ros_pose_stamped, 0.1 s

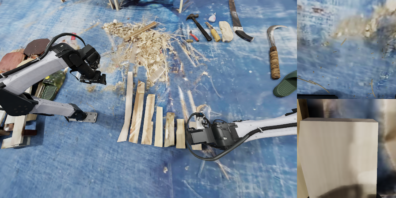R -61 -248 76, -2 0 -100, 2 -100 0, 57. L 197 361 151, -1 2 -100, 1 -100 -2, 90. Camera -80 -6 716, 32 7 -94, 9 -100 -4
right_pose: {position: {x: -0.0612, y: -0.2476, z: 0.0759}, orientation: {x: -1.000, y: -0.010, z: 0.012, w: 0.001}}
right_gripper: {position: 0.0568}
left_pose: {position: {x: 0.1973, y: 0.3609, z: 0.1509}, orientation: {x: -1.000, y: -0.003, z: 0.003, w: 0.009}}
left_gripper: {position: 0.0903}

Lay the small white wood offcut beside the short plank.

right_pose: {position: {x: -0.0608, y: -0.2597, z: 0.0444}, orientation: {x: -1.000, y: 0.000, z: 0.000, w: -0.027}}
right_gripper: {position: 0.0162}
left_pose: {position: {x: 0.1971, y: 0.3611, z: 0.1506}, orientation: {x: -1.000, y: -0.003, z: 0.004, w: 0.009}}
left_gripper: {position: 0.0917}
